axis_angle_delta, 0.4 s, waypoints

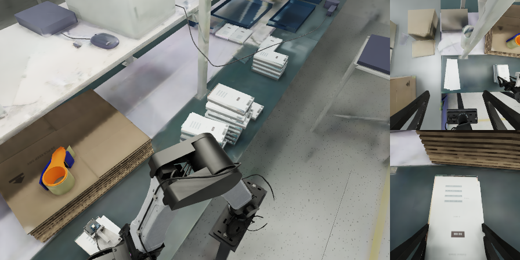R 250 -27 80, 65 5 -76, 2 -100 -5, 84. L 275 357 422, 50 -2 -87, -2 -100 1, 95. Camera -44 -4 834, 35 -53 -77, -82 -57 1

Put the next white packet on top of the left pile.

right position: 0.1 -1.5 -0.7; rotation: -0.82 -0.52 -0.22 4.5; gripper: 7.7
left position: 0.0 0.0 0.0; gripper: 9.5
